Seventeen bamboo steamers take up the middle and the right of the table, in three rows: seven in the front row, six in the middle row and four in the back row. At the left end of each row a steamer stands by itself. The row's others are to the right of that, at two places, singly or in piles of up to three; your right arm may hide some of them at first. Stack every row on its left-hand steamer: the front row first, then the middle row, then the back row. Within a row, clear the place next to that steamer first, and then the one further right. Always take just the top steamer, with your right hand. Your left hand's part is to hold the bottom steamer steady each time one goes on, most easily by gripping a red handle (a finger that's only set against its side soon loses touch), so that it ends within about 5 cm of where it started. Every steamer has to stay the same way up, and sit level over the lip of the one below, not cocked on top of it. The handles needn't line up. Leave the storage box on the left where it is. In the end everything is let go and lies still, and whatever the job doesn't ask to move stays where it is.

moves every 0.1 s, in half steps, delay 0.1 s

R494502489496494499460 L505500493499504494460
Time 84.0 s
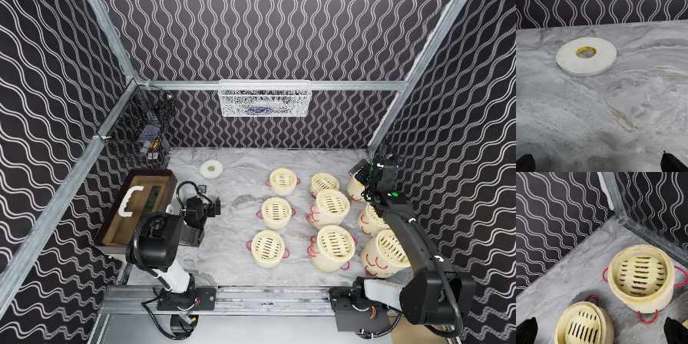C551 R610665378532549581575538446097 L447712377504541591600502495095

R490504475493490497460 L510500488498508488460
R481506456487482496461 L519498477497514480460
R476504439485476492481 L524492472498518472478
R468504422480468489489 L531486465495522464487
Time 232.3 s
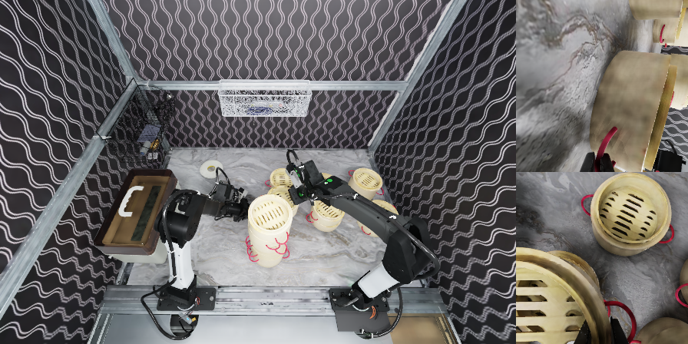C551 R537690369474584548588500547015 L503721361588547508547412507006

R485510521509500505490
R490518514507502503490
R493520509
R492512511
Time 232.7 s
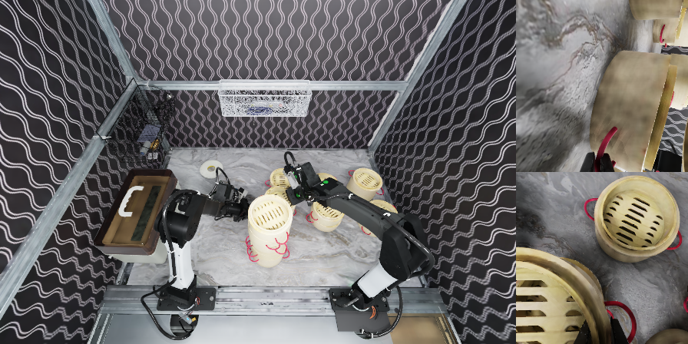C551 R537694370474583549588500547015 L503721361588547508547412507006

R492506511505502503490
R492502511
R493504509
R493504509504502501490
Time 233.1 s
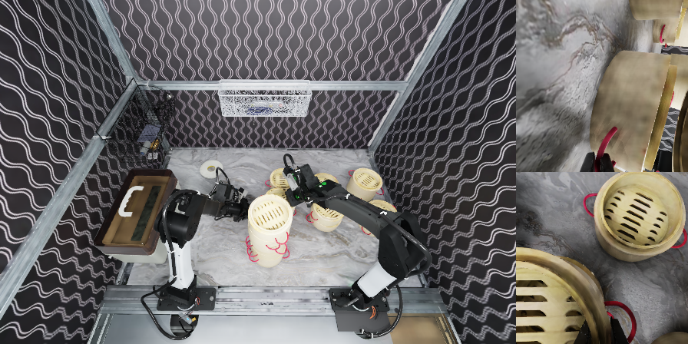C551 R536696370474583549588500547015 L503721361588547508547412507006

R493504509
R493502509
R493500509
R495500509
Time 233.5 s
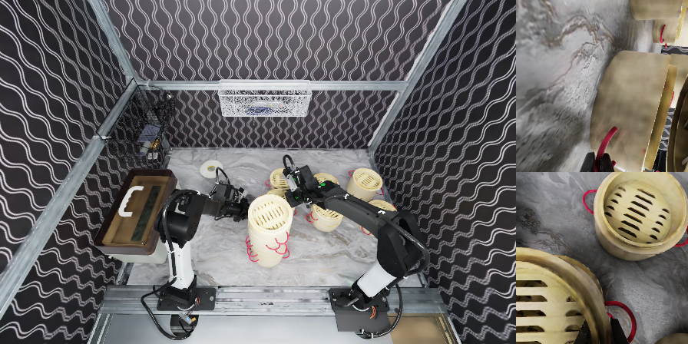C551 R536698370474584548588500547015 L503721361588547508547412507006

R495496509
R495496507
R495494509
R495494509
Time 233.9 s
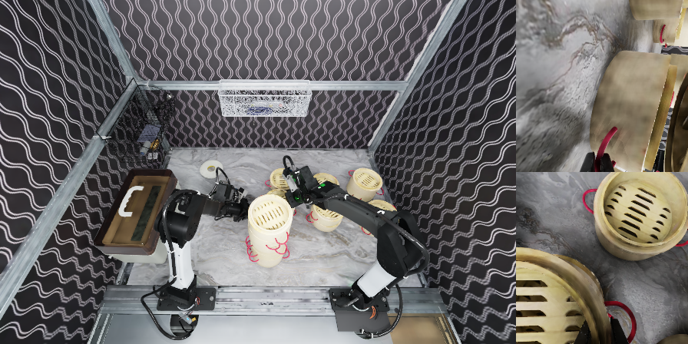C551 R536698370474584548588500547015 L503721361588547508547412507006

R495494509
R495494509
R495494509
R495494507
R497496505
R496498501
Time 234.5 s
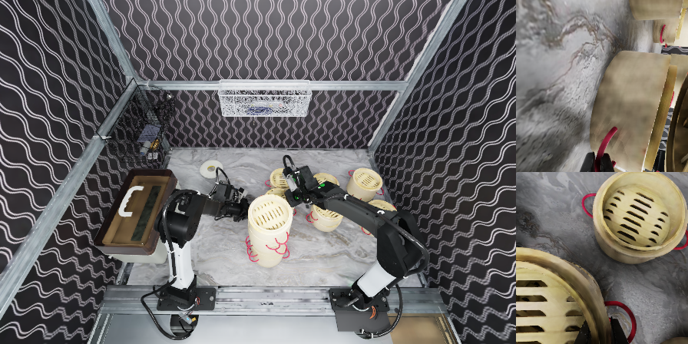C551 R536698371474583550588500547015 L503721361588547508547412507006

hold
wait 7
R500504500498500498490
R500508500
R500510498497498496490
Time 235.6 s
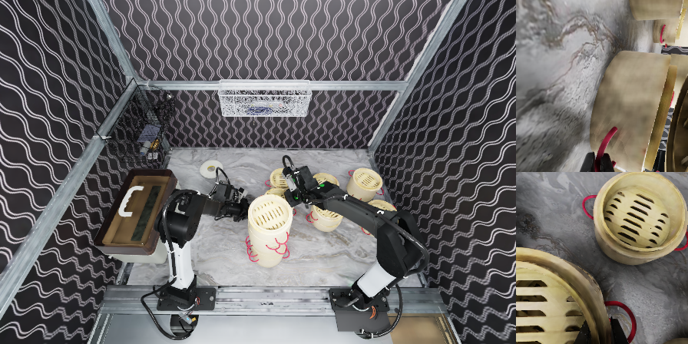C551 R536698371474583550589499546015 L503721361588547508547412507006

R500512498497500494490
R499510496497498494490
R502512498497500494490
R502510498
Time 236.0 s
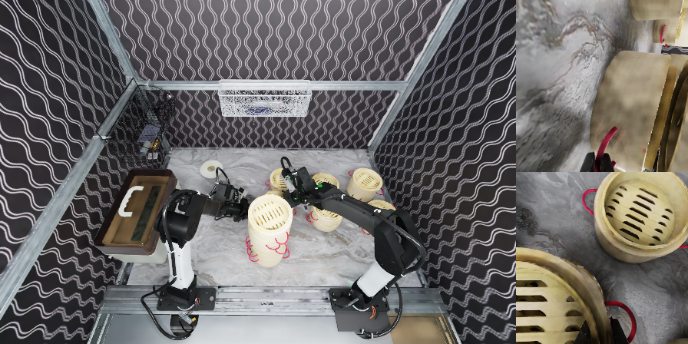C551 R535701371476584549588498547015 L503721361588547508547412507006

R502510500497500496490
R502510500
R502512500495500497490
R502510500
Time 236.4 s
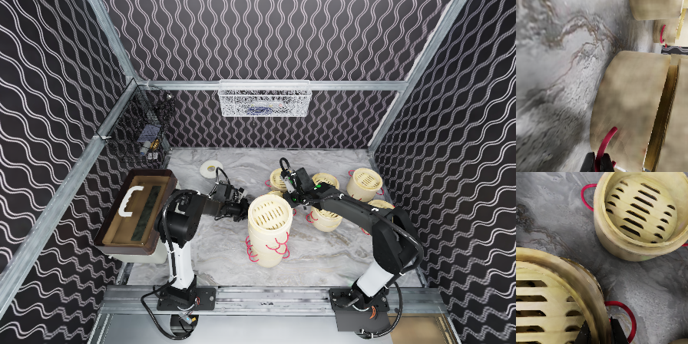C551 R535702371477585548589498547015 L503721361588547508547412507006

R502510500
R502508500497500496490
R500508502
R500506502
